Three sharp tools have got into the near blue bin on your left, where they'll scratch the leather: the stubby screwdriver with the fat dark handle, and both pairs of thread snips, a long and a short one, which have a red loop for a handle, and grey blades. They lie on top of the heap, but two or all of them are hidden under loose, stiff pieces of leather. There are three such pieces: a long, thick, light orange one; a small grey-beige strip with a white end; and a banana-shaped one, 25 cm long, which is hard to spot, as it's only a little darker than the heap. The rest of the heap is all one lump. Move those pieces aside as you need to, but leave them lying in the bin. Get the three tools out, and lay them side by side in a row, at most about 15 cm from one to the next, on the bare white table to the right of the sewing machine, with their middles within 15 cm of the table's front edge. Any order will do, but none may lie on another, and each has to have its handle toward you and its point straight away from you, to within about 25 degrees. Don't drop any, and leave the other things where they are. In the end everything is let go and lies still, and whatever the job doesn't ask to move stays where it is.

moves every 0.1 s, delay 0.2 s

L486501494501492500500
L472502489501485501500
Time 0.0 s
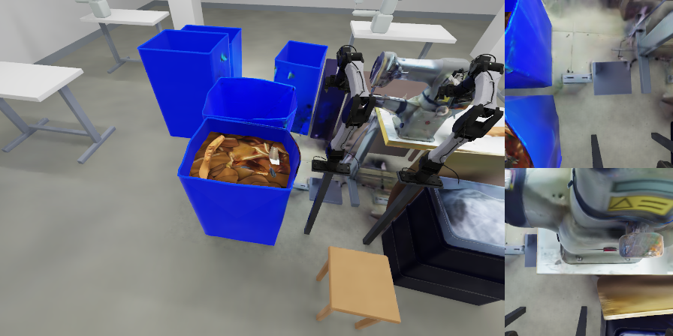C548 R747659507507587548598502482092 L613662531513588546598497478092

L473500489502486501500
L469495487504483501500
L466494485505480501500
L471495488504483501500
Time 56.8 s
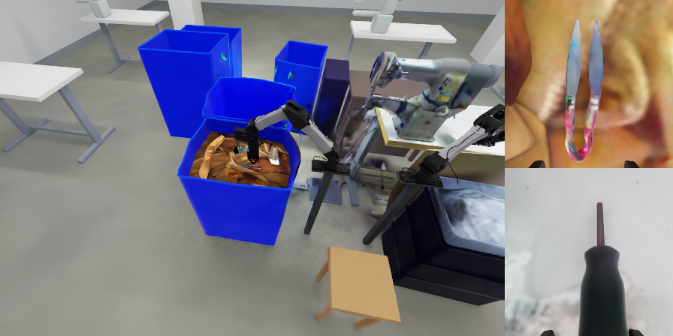C548 R834731510505579561598508481047 L501750488501600501497499600051

R497437466502499495507
R495459477502498497500
R493472486502497499500
R496477493503498498500
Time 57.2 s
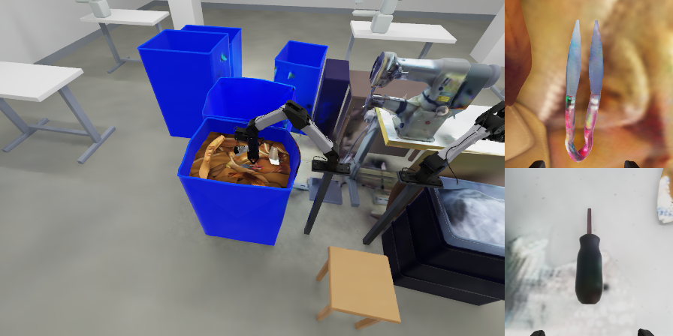C548 R835716501509579560598505480059 L501750488501600501497499600051

R498478497503498497500
R501478498503498496500
R501478498503498496500
R502479498503499496500
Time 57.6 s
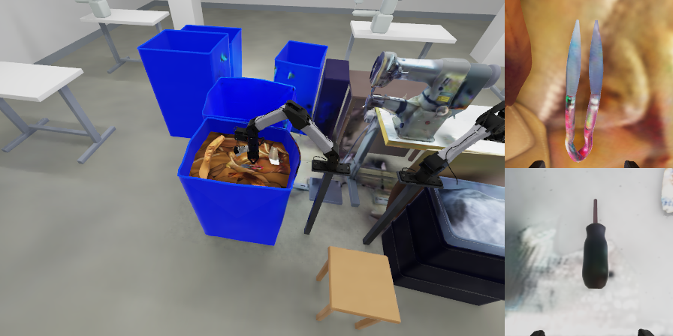C548 R833716500507580560598506481059 L501750488501600501497499600051

R503483498503500496500
R503489499502500497500
R502497500
R501503501
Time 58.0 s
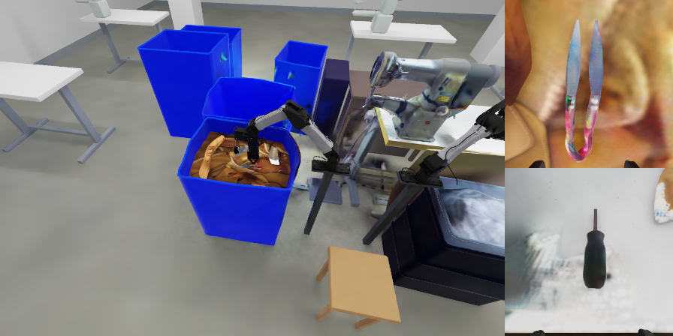C548 R833710499510577563598503482059 L501750488501600501497499600051

R501504500
R501504500
R500504500
R500504500
R500504500
R500504500
R500504500
R500504500
R500504500
R500503500
R500503500
R500503500
R500503500
R500503500
R500503500 L499502500
R500503500 L498505500500502500500
R500503500 L497507499
R500503500 L496510499500504500500
R500503500 L496513499500504500500
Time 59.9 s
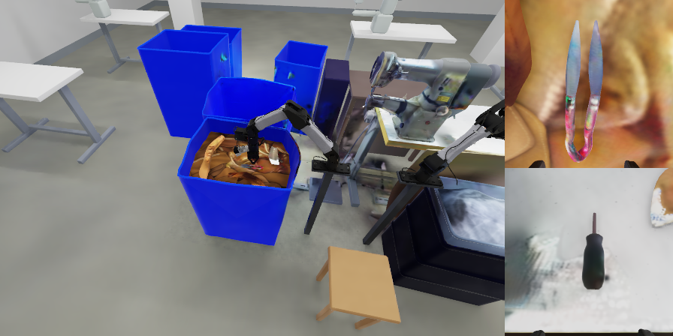C548 R833709500510577563598503482059 L501750488501600501498499600051

R500503500 L496515498500504499500
R500503500 L497519498500504498500
R500503500 L498522497500503497500
R500503500 L501526496499503496500
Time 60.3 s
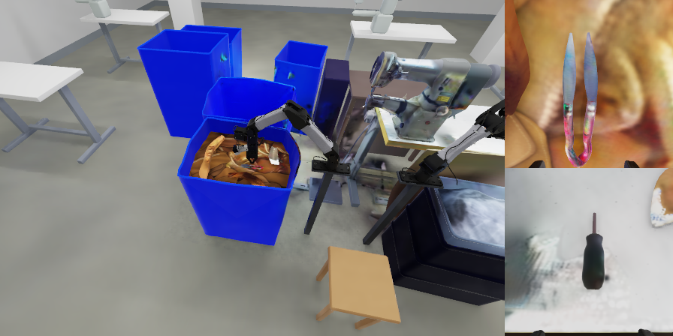C548 R833709500510577563598503482059 L498749489498600502502498600051

R500503500 L504531495499502495500
R500502500 L505534494499501495500
L505534494499501495500
L506534494499500495500
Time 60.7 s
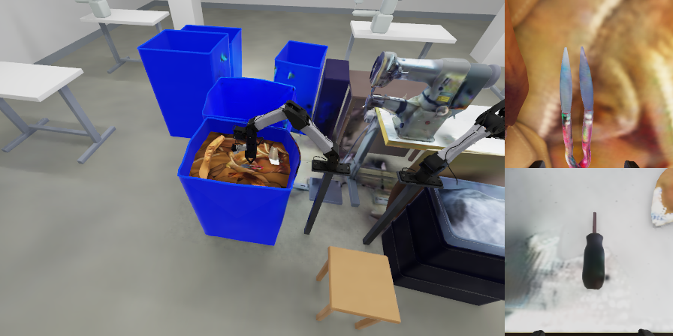C548 R833710500509577563598503482059 L497750489497600502505498600051

L507534494499500494500
L509535493498500494500
L509535493498499494500
L509535493499499494500
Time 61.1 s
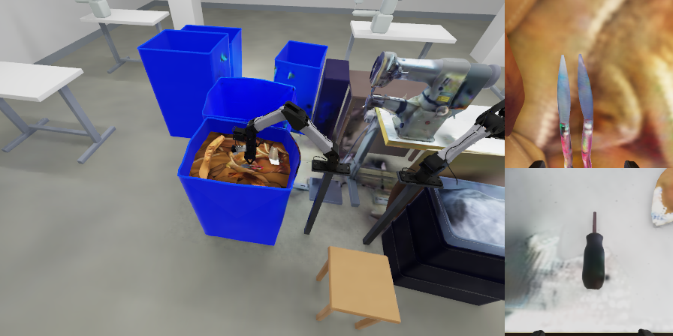C548 R834710500509577563598503482059 L496753489496600502506498600051

L510536493499499494500
L511537493499499494500
L513538493498499493500
L514538492498499493500
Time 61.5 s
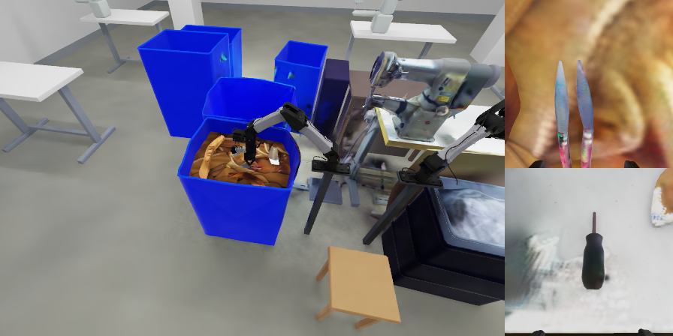C548 R834710500509577563598503482059 L495755490495600502506498600051

L516539492498499492500
L516539492498499492500
L517539492498499492500
L518540491498499492500
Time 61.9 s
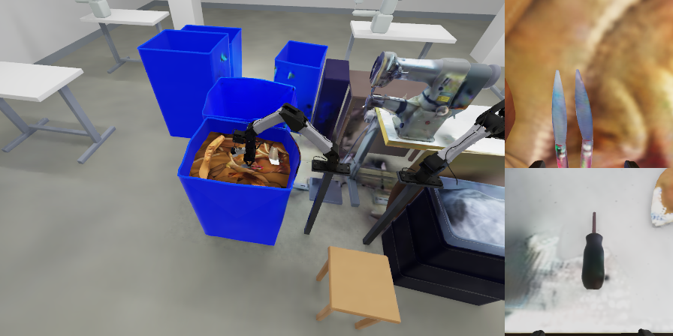C548 R834710500509577563598503482059 L495757490495600503506498600051

L518540491498499493500
L518540491498499493500
L518540491498499492500
L517540492498499492500
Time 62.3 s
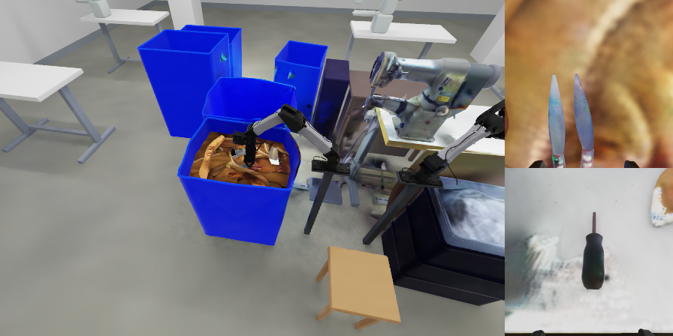C548 R834710500509577563598503482059 L495760490495600503506498600051

L518540492498499492500
L518539491498499493500
L518538491498499493500
L518538491498499493500
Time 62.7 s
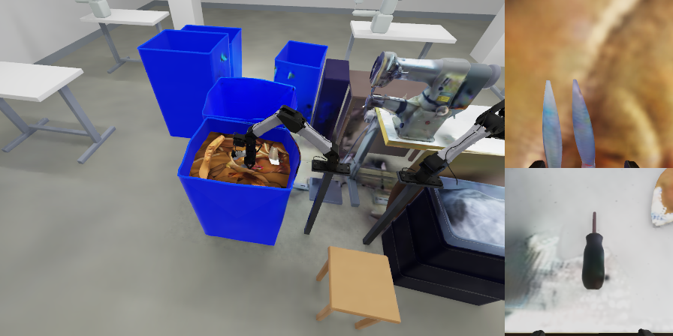C548 R834710500509577563598503482059 L495763490495600503506498600051

L519541491498499493500
L519543491498499493500
L500500500500500500500
hold
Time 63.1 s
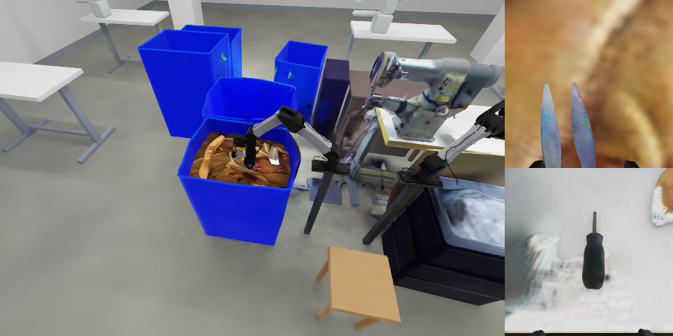C548 R833710500509577563598503482059 L495763490495600503506498600051

hold
L500502500
L500502500500500500494
L500502500500500500494
L500502500500500500488
L501503501501500499488
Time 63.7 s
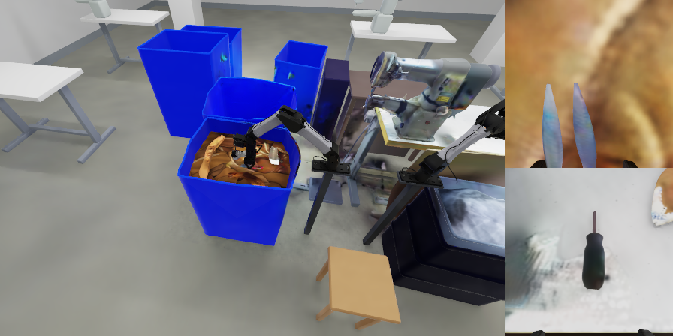C548 R833710500509577563598503482059 L495763489495600502506498600046

L501503501501500499488
L502503501501500499488
L501503501501500499488
L501503501500500499488
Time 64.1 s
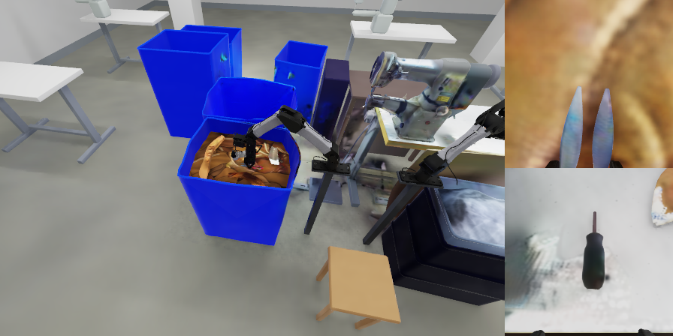C548 R833710500509577563598503482059 L495763489495600502506498600030

L501503500500500499494
L501503500500500500494
L502496499500500499494
L503489499500500499504
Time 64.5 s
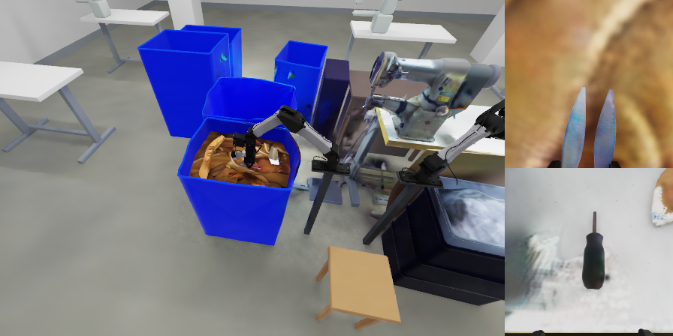C548 R833710500509577563598503482059 L495763490494600503506497600030

L503481499
L502472499
L502473499
L500475499
L501480499
L502484499
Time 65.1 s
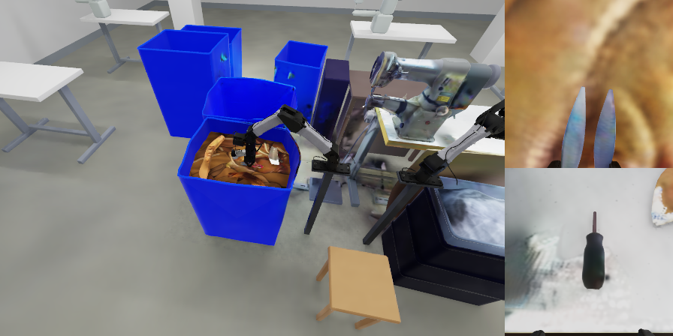C548 R833710500509577563598503482059 L494760490494600503506497600030

L503486498
L503486498
L501487499
L500490499
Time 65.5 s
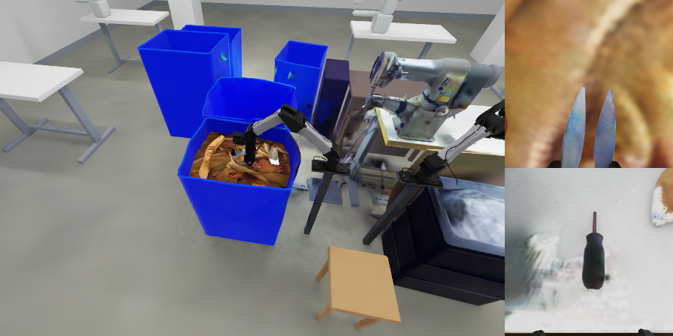C548 R833710500509577563598503482059 L495758490495600503506497600030

L501497499
L501501499
L501502499
L500502499
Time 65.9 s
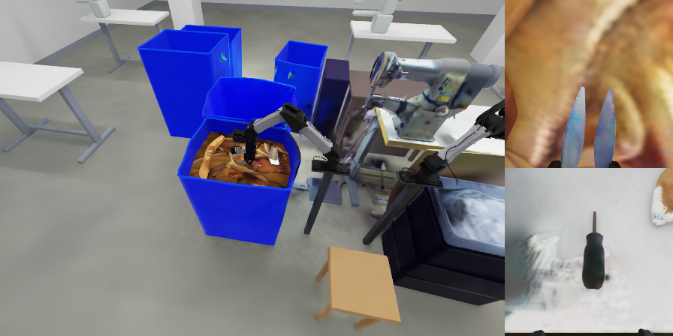C548 R834710500509577563598503482059 L495755490495600503506497600030

L500502499
L500502499
L500502499
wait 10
R486499497500501504500 L505488499
R472499493500502508500 L510473499
R460495491500503511500 L516460498
R470482493501503507500 L514462498
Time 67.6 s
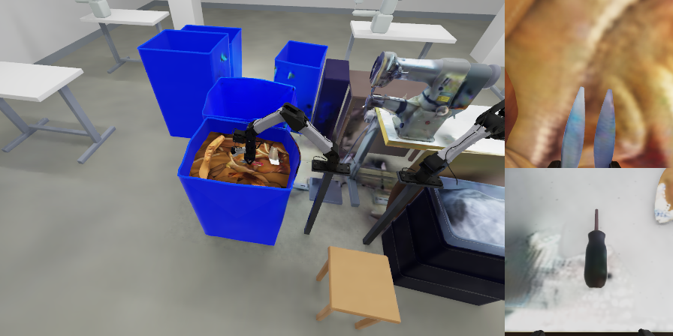C548 R830715499505579562598508482059 L495755489495600503506497600030

R470470495502504505500 L520462500501501498500
R465470496503504507500 L528467501501501496500
R453475495502504511500 L537467501502502493500
R463478497503503509500 L531473503502502494500
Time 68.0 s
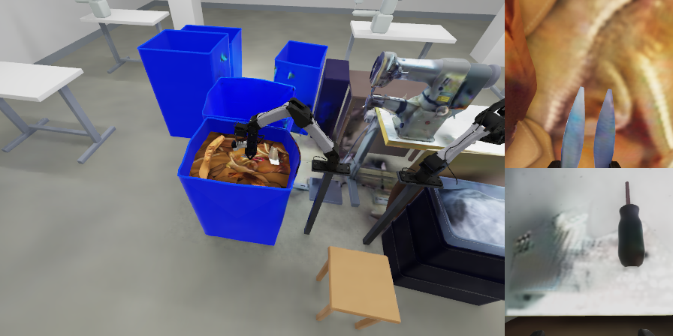C548 R820714496500580560596516478059 L499741489492600504506496600030

R461477499503503510500 L533473507503502494500
R458478502504503511500 L539476509504503493500
R449477503504503513500 L547475509505503492500
R458477505505502510500 L537478509505502494500
